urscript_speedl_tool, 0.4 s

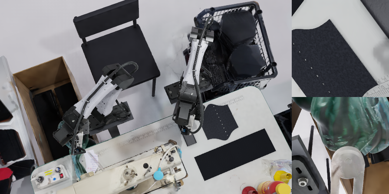R -306 1601 329, -16 98 8, -98 -15 -9, 21. L 233 1594 377, 39 89 -22, -85 44 28, 33. Camera 2189, 0 96 29, 100 0 0

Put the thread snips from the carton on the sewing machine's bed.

speedl(in_tool([0.096, -0.157, -0.105, -0.11, 0.39, -1.26]), a=5) # right
rq_move(255) # right
speedl(in_tool([0.001, -0.001, -0.002, 0.00, 0.01, 0.00]), a=5) # left
rq_move(159) # left
